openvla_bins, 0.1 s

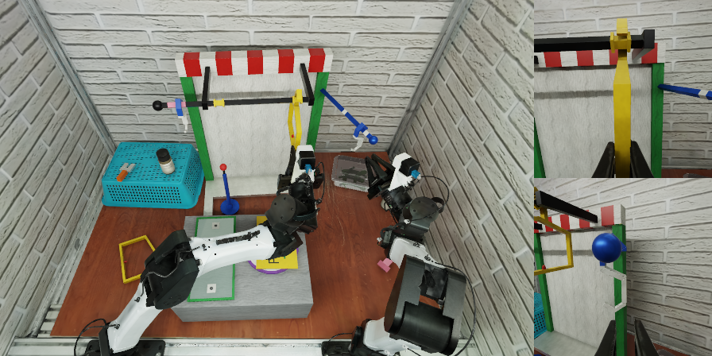R 275 -46 770, -42 -84 33, 90 -34 28, 16. L 72 -65 722, -5 -92 39, 100 -3 7, 12. Camera 903, 1 -62 -78

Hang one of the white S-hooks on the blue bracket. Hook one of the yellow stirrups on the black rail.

128 128 128 128 128 128 45 129 127 128 128 128 128 0
